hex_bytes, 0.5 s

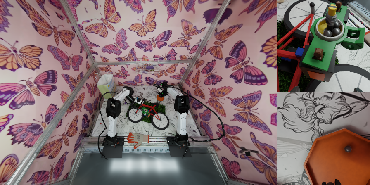R 268 827 615, -16 96 24, 88 3 47, 9. L -7 718 399, 69 55 -47, -55 -3 -83, 59. Camera 883, -1 77 64, 100 2 0

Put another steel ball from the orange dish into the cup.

84E47B61192791F5E4F258C795E4E5ABC8B86535CF
